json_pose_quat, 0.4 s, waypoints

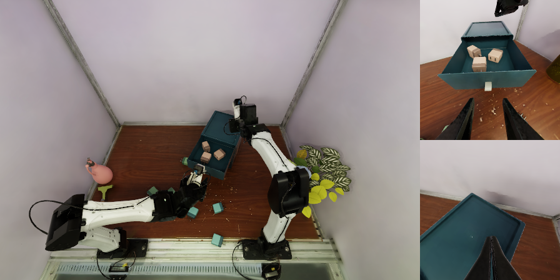R 522 -185 272, 81 18 -56, 23 -97 1, 0. L 238 -23 207, 85 -34 -41, -39 -92 -3, 47. Camera -113 -58 898, 63 0 -77, 1 -100 1
{"right": {"position": [0.522, -0.185, 0.272], "rotation": [0.050, -0.878, -0.102, -0.464], "gripper": 0.000}, "left": {"position": [0.238, -0.023, 0.207], "rotation": [0.094, 0.822, -0.174, 0.534], "gripper": 0.047}}

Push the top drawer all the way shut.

{"right": {"rotation": [0.050, -0.878, -0.102, -0.465]}, "left": {"position": [0.257, -0.029, 0.214], "rotation": [0.103, 0.816, -0.156, 0.547], "gripper": 0.046}}
